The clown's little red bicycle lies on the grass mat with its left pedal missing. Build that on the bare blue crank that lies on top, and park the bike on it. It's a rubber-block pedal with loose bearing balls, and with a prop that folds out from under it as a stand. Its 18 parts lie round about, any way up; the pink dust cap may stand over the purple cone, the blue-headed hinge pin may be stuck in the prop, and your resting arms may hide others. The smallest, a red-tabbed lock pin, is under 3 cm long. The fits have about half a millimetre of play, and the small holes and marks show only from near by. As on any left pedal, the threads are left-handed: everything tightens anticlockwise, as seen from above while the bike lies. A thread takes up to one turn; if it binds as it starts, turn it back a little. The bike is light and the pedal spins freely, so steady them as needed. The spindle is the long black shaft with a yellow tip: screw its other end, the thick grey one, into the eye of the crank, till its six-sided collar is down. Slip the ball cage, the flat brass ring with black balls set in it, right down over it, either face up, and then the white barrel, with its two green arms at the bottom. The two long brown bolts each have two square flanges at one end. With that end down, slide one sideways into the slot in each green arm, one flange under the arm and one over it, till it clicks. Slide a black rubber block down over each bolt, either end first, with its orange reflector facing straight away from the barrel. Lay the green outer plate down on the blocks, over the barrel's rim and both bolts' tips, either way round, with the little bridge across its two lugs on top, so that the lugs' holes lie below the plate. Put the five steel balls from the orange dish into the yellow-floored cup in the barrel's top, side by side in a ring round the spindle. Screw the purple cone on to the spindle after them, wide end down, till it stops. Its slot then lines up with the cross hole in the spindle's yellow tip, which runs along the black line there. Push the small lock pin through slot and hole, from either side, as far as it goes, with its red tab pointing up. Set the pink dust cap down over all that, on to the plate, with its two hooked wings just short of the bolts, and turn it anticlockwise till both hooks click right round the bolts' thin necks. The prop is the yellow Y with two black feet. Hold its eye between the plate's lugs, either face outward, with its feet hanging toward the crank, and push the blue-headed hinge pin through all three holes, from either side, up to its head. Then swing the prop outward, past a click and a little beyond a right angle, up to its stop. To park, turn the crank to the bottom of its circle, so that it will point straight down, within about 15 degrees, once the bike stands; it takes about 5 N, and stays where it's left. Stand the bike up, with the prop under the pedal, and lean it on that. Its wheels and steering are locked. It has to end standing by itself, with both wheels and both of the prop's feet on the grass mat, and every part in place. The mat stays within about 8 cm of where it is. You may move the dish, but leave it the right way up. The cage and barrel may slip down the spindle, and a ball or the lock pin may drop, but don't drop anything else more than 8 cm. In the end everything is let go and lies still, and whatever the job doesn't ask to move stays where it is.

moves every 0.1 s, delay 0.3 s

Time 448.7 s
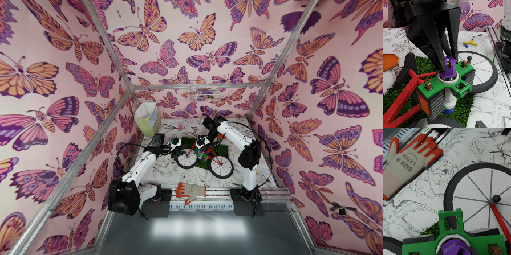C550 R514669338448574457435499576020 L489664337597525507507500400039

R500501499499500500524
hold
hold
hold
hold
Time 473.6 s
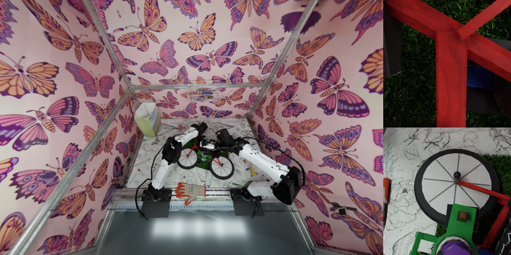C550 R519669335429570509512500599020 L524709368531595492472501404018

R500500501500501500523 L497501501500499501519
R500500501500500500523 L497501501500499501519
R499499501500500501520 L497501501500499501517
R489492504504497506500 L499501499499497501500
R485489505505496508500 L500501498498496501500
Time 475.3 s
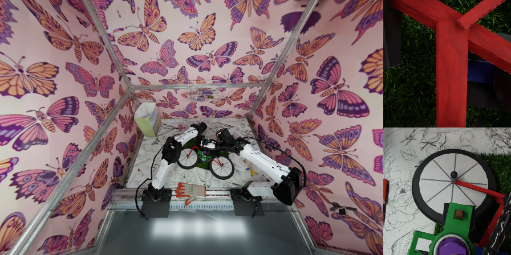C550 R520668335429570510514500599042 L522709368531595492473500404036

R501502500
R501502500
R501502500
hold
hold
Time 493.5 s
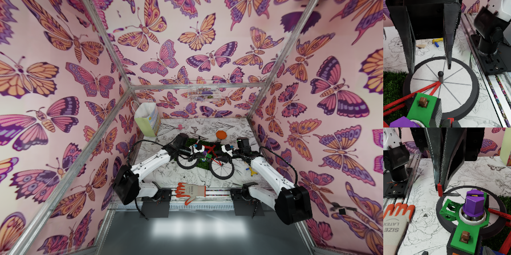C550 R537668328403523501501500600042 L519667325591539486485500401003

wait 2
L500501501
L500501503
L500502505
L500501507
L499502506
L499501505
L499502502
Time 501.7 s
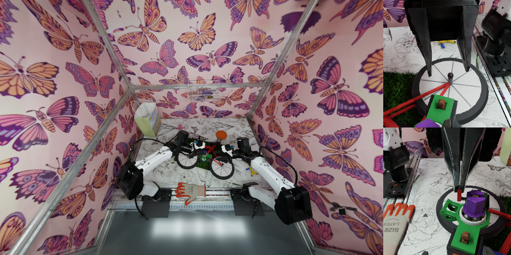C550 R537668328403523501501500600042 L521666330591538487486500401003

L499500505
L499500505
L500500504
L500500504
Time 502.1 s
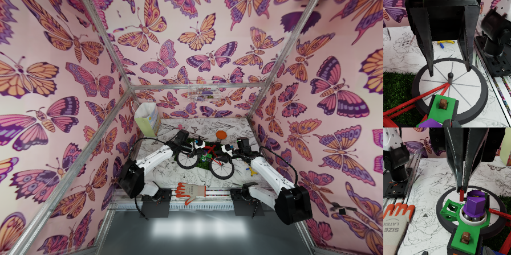C550 R537668328403523501501500600042 L521667331591538485485499401003

L500500504
L500500504
L500500503
L500500503
L500500502
L500500502
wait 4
L500501503501498500498
L500501504
L500501503
L500501503
L500501503
L500501503
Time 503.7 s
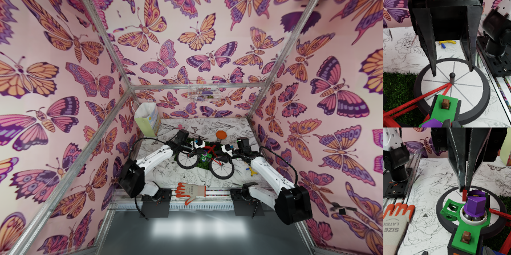C550 R537668328403523501501500600042 L521666332591538486485500401003

L500501503
L500501503
L500502502
hold
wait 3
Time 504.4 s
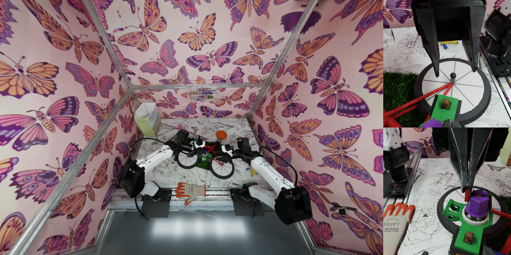C550 R537668328403523501501500600042 L521666333592538487486501401003

L499501499499500501516
L499501499499500501516
L499501499499500501512
L500501494498502501500
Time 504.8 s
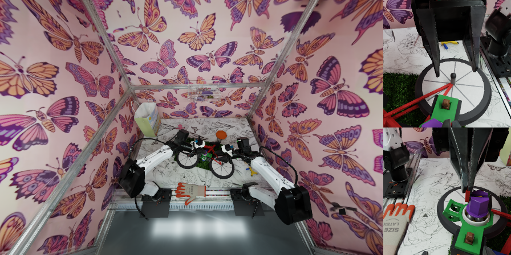C550 R537668328403523501501500600042 L521666333592538487486501401003

L500501493497502501500
L500501493497502501500
L500501494498502501500
L501500495
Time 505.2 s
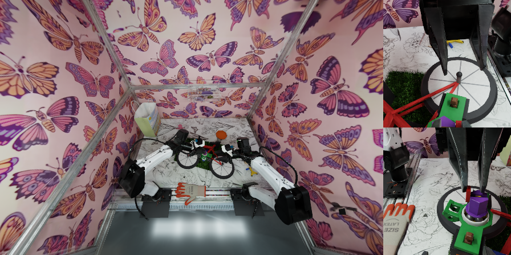C550 R537668328403523501501500600042 L521667335592538490489503401018

L501499496
L500498497
L500498498
L500499498
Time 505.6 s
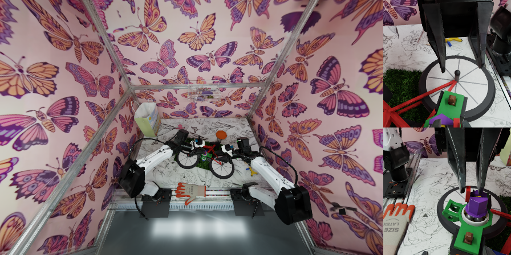C550 R537668328403523501501500600042 L520667334592539490488501401018

L500498499
L501499499
hold
hold
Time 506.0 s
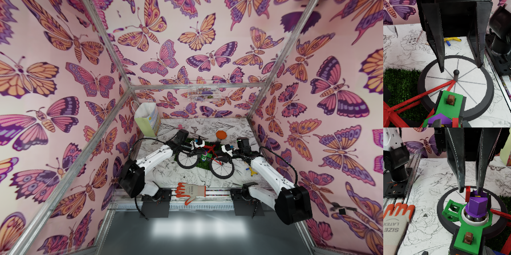C550 R537668328403523501501500600042 L520667334591539489488500401018

hold
R503502503499507500506 L494499497499502500500
R507505506499514499506 L488500495498503501500
R513512501499520498509 L480499502498501502500
R516515499499524498506 L473499510499497502500
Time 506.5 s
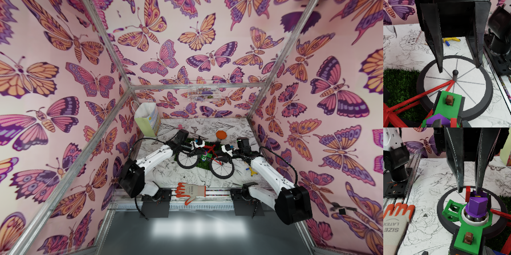C550 R537668328403523501501500600042 L520667333591539489488500401018

R516516499499523498509 L471502523500492503508
R515515501499522499506 L472505529500490503509
R513513504498520499500 L476505532501489503505
R510510506498515499500 L478510536501488504506
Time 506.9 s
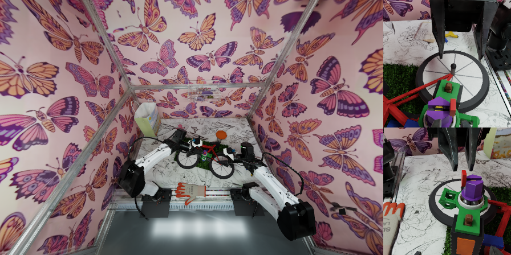C550 R541671325405525517517499598054 L515668335591541488488498401019

R506506507498510499500 L478516538499487505505
R503505507498506499500 L477521541498486507500
R502504504499504500500 L482517533499489506500
R501503503 L481516534500488506506
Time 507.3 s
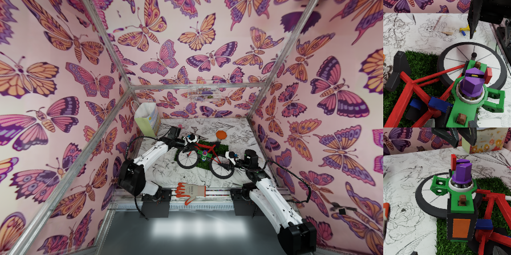C550 R544674324409525532532497595058 L509668343591542497497499400028

R501503502 L480516536500488506506
R500501502 L476519543500485507500
L480516536500488506500
L480516536500487506506
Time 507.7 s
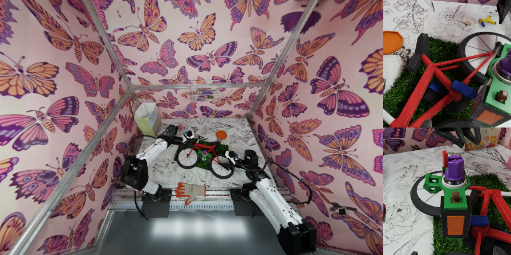C550 R544675325410526535536499593058 L503672352589546505508496400032

L478516538500486506506
L475518544499484506500
L478515537499487505500
L478515537499487505505
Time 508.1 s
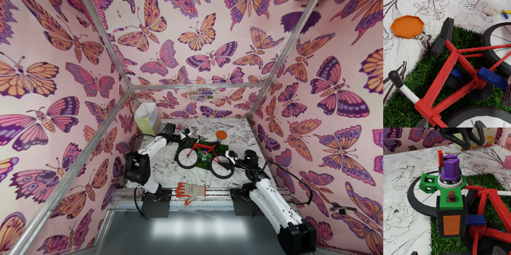C550 R545675326411526537538498593058 L498677362586550513518495402038

L477515538499486505505
L474518544499484506500
L478516535499486505500
L477517536499486506506
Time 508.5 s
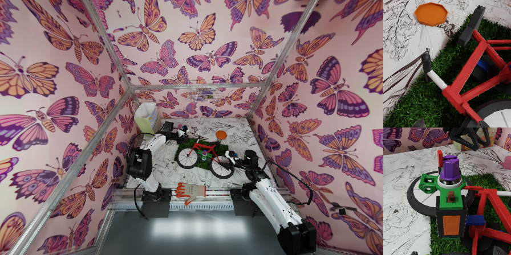C550 R545675326411526537538498593058 L491681373581554523530495405044

L475516538499485506506
L471518545499483506500
L475516536499485505500
L475517535498486505506
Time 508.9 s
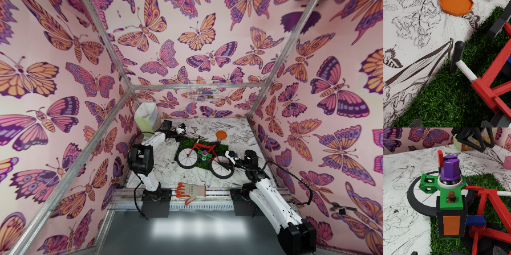C550 R545675326411526537538498593058 L487685380577557529539494408047

L475517537498486506506
L471519544499484506500
L473519536498485505500
L472521535498485505506
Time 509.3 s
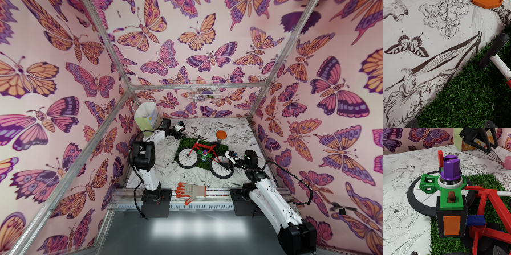C550 R545675326411526537538498593058 L480690392570561537550495414054

L472519538498485506506
L470519543499484506500
L473518537499485505500
L474518531498486505505
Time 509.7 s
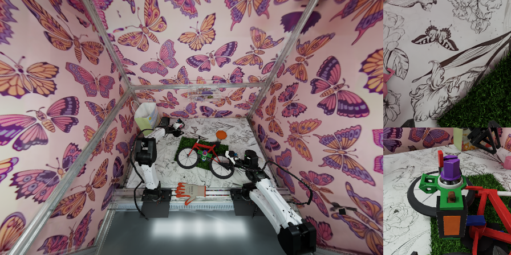C550 R545675326411526537538498593058 L475694401563565543560496420059

L477516528498487504505
L478514527499488504500
L479514523498489504500
L480515519498490504500
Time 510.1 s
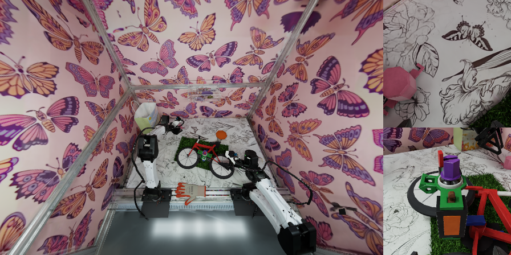C550 R545675326411526537538498593058 L469698411556568549568497426064

L482514516498491503500
L484514512498492503500
L484513511498492502500
L484513512498492502500
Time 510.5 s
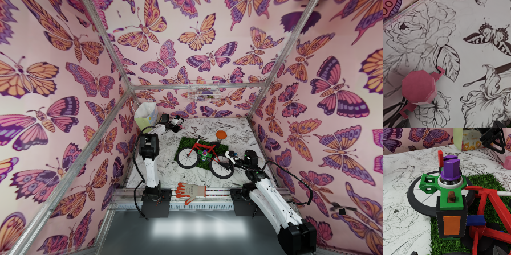C550 R545675326411526537538498593058 L466700418551568552572500430065

L484512513498492502500
L485512512498493502500
L487511508498494502500
L488511505498495502500
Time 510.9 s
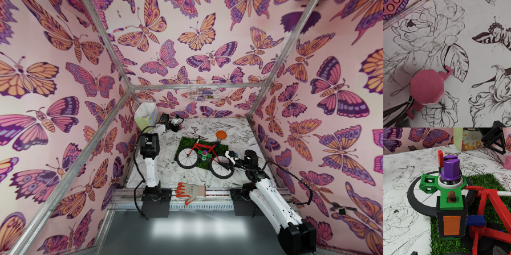C550 R545675326411526537538498593058 L465701420549569553574500433065

L489511503498495502500
L489510504498495502500
L489510504498495502500
L490509503498496501500
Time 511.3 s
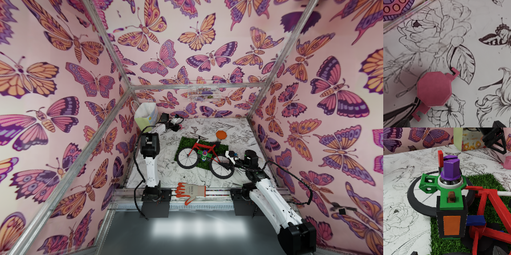C550 R545675326411526537538498593058 L464701421548569554575500434065

L493506502499497501500
L497502501
hold
L502499500
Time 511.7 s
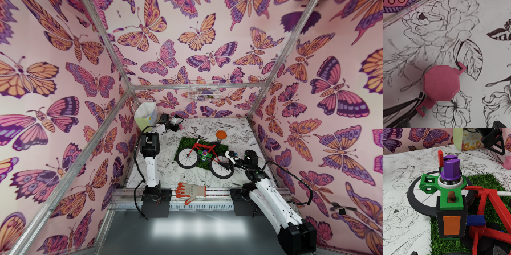C550 R545675326411526537538498593058 L462704422545571554577500436065

L502499500
L502498500
L502499500
L502499500
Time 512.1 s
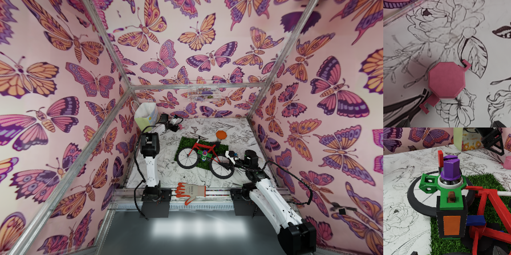C550 R545675326411526537538498593058 L461704422544571555578500437065

L502499500
L502499500
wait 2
L504505506
L507510512500499500500
L511516517
L513519517
L513518515
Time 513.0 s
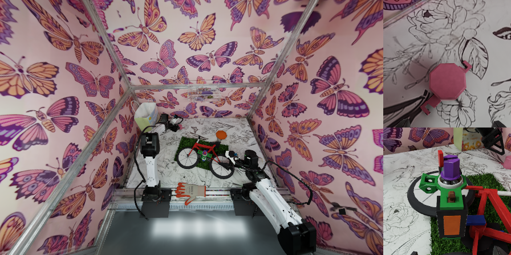C550 R545675326411526537538498593058 L461704423544571555578501437065

L509512513
L505508513
L503505511
L503505510
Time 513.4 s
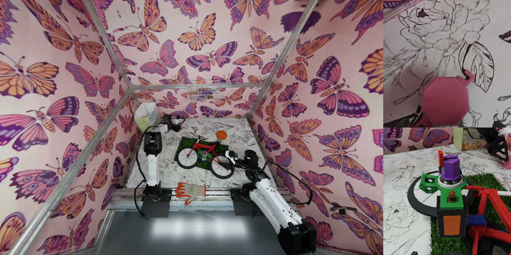C550 R545675326411526537538498593058 L465711427544572554578500437065

L504507509
L505508509
L506508508
L504506507
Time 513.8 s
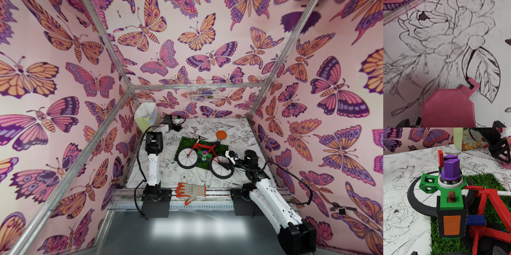C550 R545675326411526537538498593058 L466712429544571555578500438065

L502503506
L501501505
L500500504
L500501503
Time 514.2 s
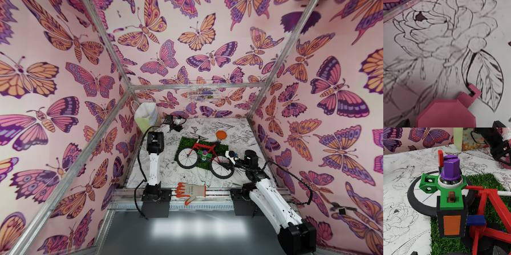C550 R545675326411526537538498593058 L468715431544571555578500438065

L500501503
L500502503
L501502502
hold
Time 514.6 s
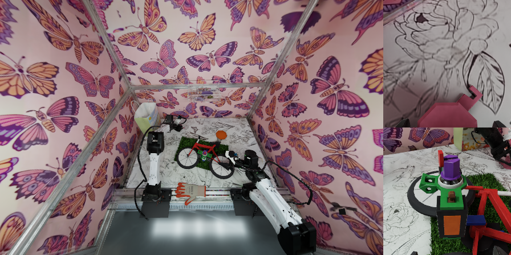C550 R545675326411526537538498593058 L468714431544571555578500438065

hold
hold
hold
hold
